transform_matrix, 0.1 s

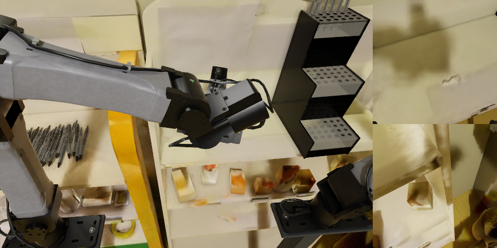R 125 -644 -19, 74 -29 -61, -44 -89 -12, 92. L 179 -65 168, 78 -21 -60, -29 -95 -4, 92. Camera -218 19 540, 72 -4 -69, -7 -100 -1
right matrix: 0.511 -0.444 0.736 0.125 -0.360 -0.888 -0.286 -0.644 0.781 -0.119 -0.614 -0.019; gripper: 0.092
left matrix: 0.559 -0.294 0.775 0.179 -0.209 -0.955 -0.212 -0.065 0.802 -0.044 -0.595 0.168; gripper: 0.092

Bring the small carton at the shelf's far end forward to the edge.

right matrix: 0.461 -0.396 0.794 0.129 -0.285 -0.913 -0.290 -0.637 0.840 -0.093 -0.534 -0.044
left matrix: 0.512 -0.259 0.819 0.171 -0.168 -0.965 -0.201 -0.073 0.842 -0.035 -0.538 0.136
